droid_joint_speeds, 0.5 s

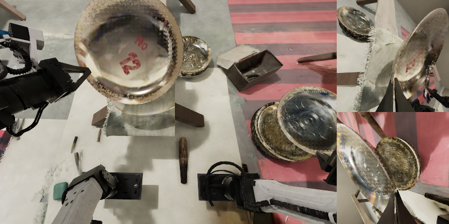R joints -89 97 50 -32 -36 17, 106 -503 199, 59 -14 -79, -78 16 -61, 2. L joints 30 58 56 -49 48 -4, 275 212 412, 73 -44 -51, -3 -78 63, 3. Camera 57 -2 708, 36 2 -93, 1 -100 -1

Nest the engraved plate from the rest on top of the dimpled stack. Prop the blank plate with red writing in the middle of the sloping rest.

[0.04, 0.25, -0.12, 0.28, 0.14, 0.10, 1.00, -0.03, 0.19, -0.31, 0.37, -0.03, 0.06, 1.00]
